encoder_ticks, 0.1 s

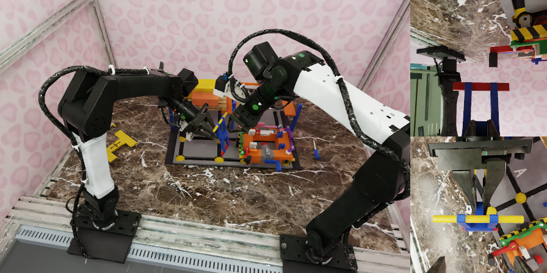R joints 41 86 90 -67 -16 -26, 235 -41 251, 13 49 -86, 94 -33 -4, 60. L joints -26 99 75 -49 57 -105, 253 14 170, -26 -81 -52, 95 -31 1, 11. Camera -278 -32 746, 67 10 -74, 15 -99 0
2516,3026,3070,1290,1864,1750,60,1751,3179,2902,1496,2701,848,11

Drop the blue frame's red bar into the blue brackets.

2516,3026,3070,1290,1864,1750,62,1748,3192,2901,1487,2714,828,0
